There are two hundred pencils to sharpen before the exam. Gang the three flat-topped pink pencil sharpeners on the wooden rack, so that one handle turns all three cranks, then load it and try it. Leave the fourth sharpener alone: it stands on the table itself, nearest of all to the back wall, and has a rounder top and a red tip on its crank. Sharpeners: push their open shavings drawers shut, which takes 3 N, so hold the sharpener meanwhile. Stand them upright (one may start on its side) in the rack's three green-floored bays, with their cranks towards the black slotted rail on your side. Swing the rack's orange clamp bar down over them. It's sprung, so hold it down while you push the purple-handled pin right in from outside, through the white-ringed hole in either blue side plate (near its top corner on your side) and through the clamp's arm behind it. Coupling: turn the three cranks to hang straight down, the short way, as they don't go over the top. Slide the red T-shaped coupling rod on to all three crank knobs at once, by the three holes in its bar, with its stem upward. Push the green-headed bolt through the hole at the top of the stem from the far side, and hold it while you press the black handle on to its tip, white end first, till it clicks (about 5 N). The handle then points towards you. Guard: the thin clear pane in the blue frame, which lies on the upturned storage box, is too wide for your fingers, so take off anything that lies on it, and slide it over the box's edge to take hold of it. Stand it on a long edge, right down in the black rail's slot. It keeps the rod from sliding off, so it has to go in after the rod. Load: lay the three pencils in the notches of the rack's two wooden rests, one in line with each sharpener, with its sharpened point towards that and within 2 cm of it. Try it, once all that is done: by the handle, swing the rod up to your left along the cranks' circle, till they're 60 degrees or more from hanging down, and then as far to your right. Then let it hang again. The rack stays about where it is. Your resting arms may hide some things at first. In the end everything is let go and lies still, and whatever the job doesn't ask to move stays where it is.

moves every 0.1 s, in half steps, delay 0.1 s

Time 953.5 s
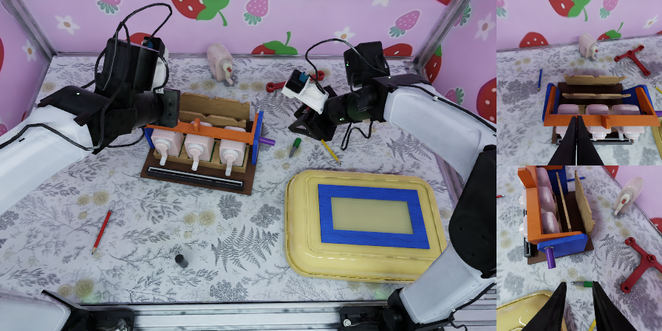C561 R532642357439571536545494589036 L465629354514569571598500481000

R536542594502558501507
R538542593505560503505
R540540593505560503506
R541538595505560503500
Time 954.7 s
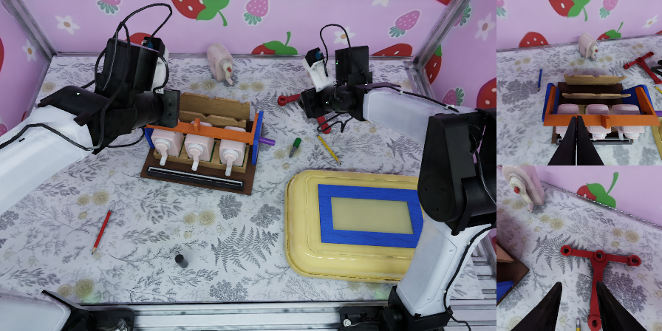C561 R544656387474571566591495541047 L465629354514569571598500481000

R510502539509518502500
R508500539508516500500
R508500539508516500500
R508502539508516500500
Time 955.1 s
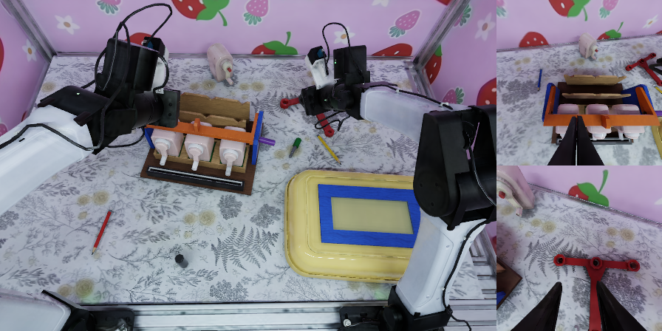C561 R545657390477570567593496536047 L465629354514569571598500481000

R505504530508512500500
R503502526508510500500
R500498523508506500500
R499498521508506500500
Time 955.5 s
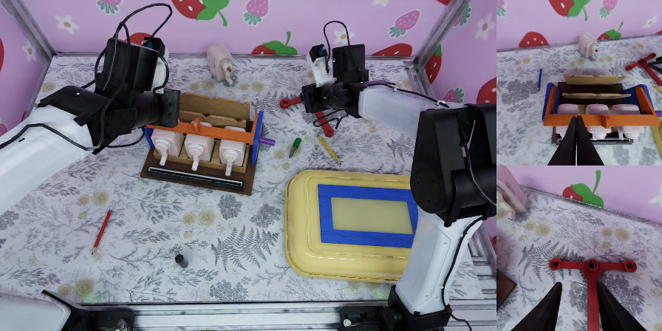C561 R546657392480570568595496532047 L465629354514569571598500481000

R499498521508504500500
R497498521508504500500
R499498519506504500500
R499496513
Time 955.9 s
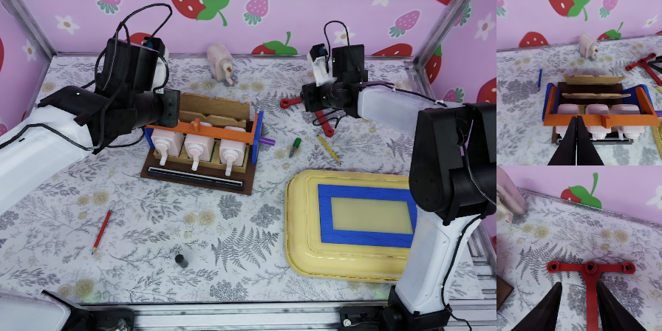C561 R546658394481569570595495530047 L465629354514569571598500481000

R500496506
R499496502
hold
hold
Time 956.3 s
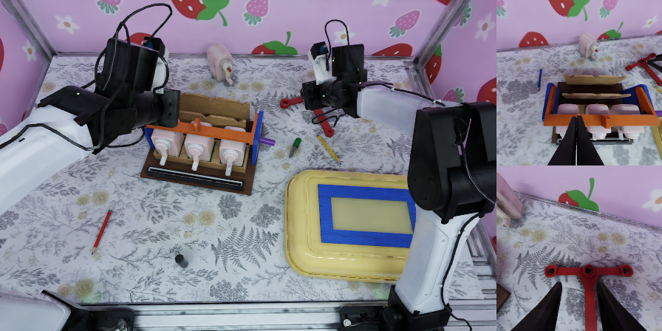C561 R547657395482568571596495529047 L465629354514569571598500481000

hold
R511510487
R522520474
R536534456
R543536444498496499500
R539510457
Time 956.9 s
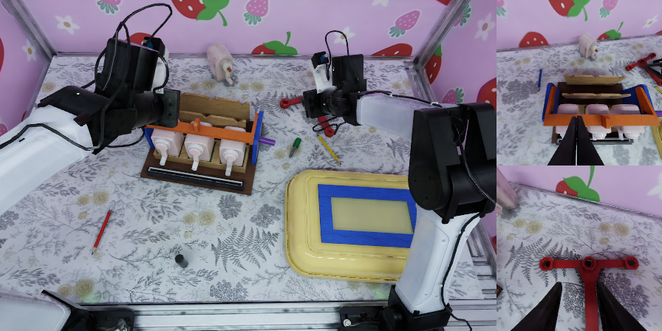C561 R549665390483570569596495528047 L465629354514569571598500481000

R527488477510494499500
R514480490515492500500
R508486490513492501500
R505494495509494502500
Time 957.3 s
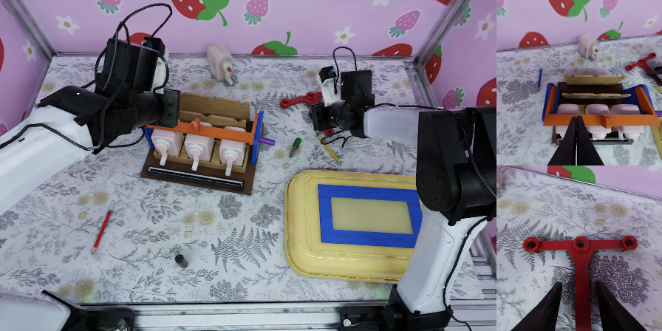C561 R554669386484571569596495528047 L465629354514569571598500481000

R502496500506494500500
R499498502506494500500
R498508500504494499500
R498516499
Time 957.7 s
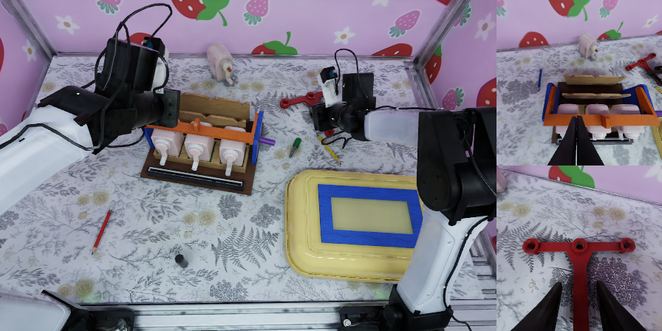C561 R554668387483568572596494528047 L465629354514569571598500481000

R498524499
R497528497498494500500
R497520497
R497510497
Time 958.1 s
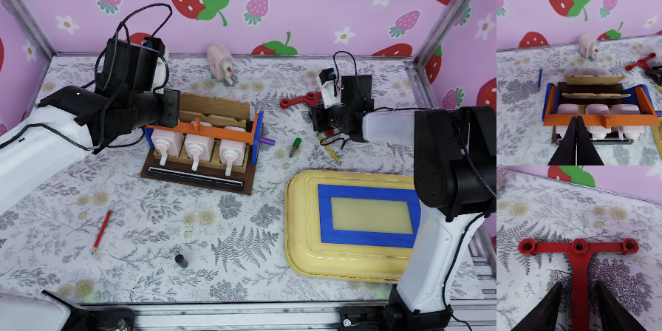C561 R554671388483568572596494528047 L465629354514569571598500481000

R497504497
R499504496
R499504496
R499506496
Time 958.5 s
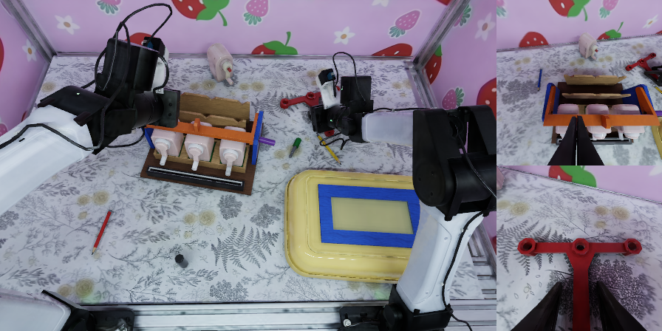C561 R554671388482567572595494529047 L465629354514569571598500481000

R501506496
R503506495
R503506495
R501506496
